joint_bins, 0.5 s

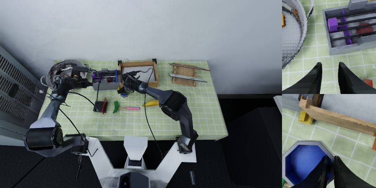R joints 50 115 -88 -13 51 36, 323 35 88, 29 11 -95, 36 -93 1, 6. L joints 4 73 -49 -13 38 18, 327 288 183, 56 -7 -83, -12 -99 0, 20. Camera -142 -29 938, 46 -2 -89, 0 -100 2

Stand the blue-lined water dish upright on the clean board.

122 128 107 133 148 115 0 128 128 128 128 128 128 51
